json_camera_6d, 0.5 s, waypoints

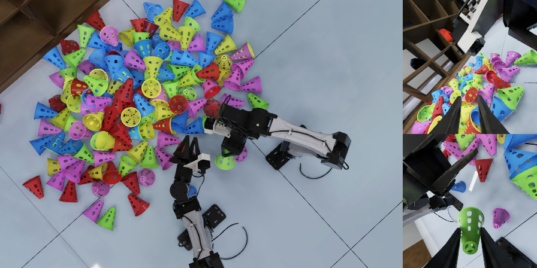R 84 54 1298, -37 51 78, 34 -71 62, 36. L -35 21 1305, 21 -97 10, 77 22 59, 29. Camera 1499, 0 -5 -100
{"right": {"position": [0.084, 0.054, 1.298], "rotation": [-0.867, -0.490, -0.087, 0.335, -0.705, 0.625], "gripper": 0.036}, "left": {"position": [-0.035, 0.021, 1.305], "rotation": [0.597, 0.047, -0.801, 0.775, 0.224, 0.591], "gripper": 0.029}}

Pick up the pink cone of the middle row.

{"right": {"position": [0.147, 0.061, 1.324], "rotation": [-0.947, -0.050, -0.316, 0.036, -0.998, 0.051], "gripper": 0.026}, "left": {"position": [-0.068, 0.047, 1.353], "rotation": [-0.420, -0.305, -0.855, 0.903, -0.233, -0.361], "gripper": 0.030}}
